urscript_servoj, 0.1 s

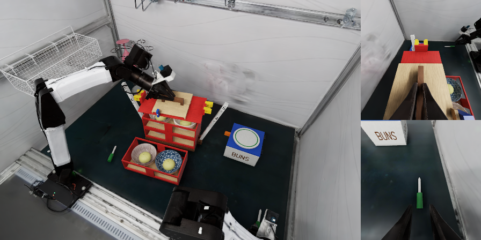R joints -82 70 24 -33 -49 -77, 153 -466 60, 77 -1 -64, 1 -100 3, 36. L joints -26 106 107 -44 40 38, 386 -1 308, 22 -83 -52, -98 -20 -10, 12. Camera -134 -299 817, 61 30 -73, 44 -90 0
servoj([-1.4365, 1.2269, 0.4232, -0.5684, -0.8629, -1.3487]) # right
rq_move(157) # right
servoj([-0.4514, 1.8426, 1.8605, -0.7759, 0.7012, 0.6571]) # left
rq_move(222) # left

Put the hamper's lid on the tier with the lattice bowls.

rq_move(155) # right
servoj([-0.3827, 1.9589, 1.9477, -0.8987, 0.8129, 0.7477]) # left
rq_move(255) # left
